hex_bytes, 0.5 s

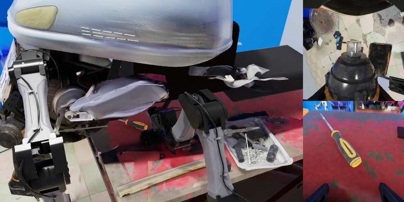R -4 871 1047, -45 52 73, 86 2 51, 81. L -387 592 755, -51 84 20, 84 54 -9, 66. Camera 884, 0 56 83, 100 0 0

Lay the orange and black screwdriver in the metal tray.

7F47FC8098127FC8021BB800800800800800800BA4
